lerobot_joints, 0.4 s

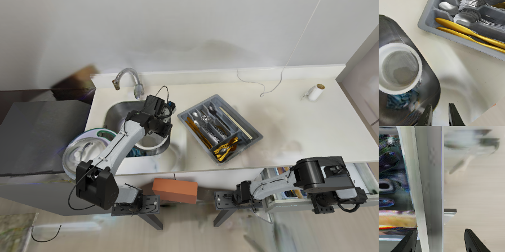R joints -95 120 70 -39 -1 -5, -29 -588 142, 2 -1 -100, -100 0 -2, 55. L joints -24 76 66 -51 6 10, 289 80 365, 39 -29 -87, -58 -81 0, 20. Camera -196 -1 1122, 55 -3 -84, -5 -100 0
{"right_j1.pos": -94.9, "right_j2.pos": 120.4, "right_j3.pos": 70.2, "right_j4.pos": -39.3, "right_j5.pos": -1.0, "right_j6.pos": -5.0, "right_grip.pos": 60, "left_j1.pos": -24.2, "left_j2.pos": 76.2, "left_j3.pos": 65.8, "left_j4.pos": -50.9, "left_j5.pos": 6.0, "left_j6.pos": 9.9, "left_grip.pos": 22}

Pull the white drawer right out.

{"right_j1.pos": -93.9, "right_j2.pos": 123.0, "right_j3.pos": 67.9, "right_j4.pos": -36.4, "right_j5.pos": 0.0, "right_j6.pos": -4.0, "right_grip.pos": 61, "left_j1.pos": -24.2, "left_j2.pos": 76.2, "left_j3.pos": 65.8, "left_j4.pos": -50.9, "left_j5.pos": 6.0, "left_j6.pos": 9.9, "left_grip.pos": 22}
